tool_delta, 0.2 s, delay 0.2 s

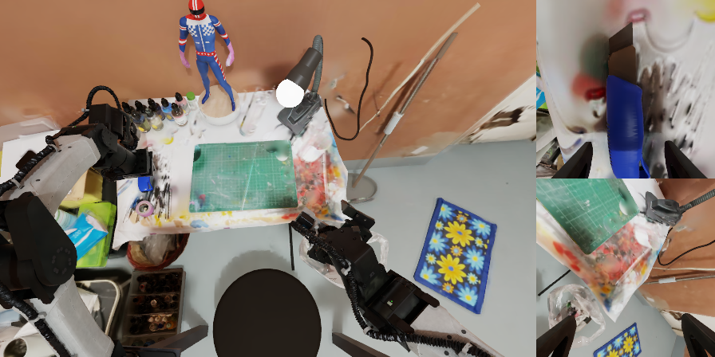R 144 588 159, -7 61 79, 53 -65 55, 93. L -358 684 324, -1 98 18, 99 -1 14, 63. Camera 712, 0 91 41, 100 0 0

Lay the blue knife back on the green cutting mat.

R504505499497501500501 L497498515501501498499
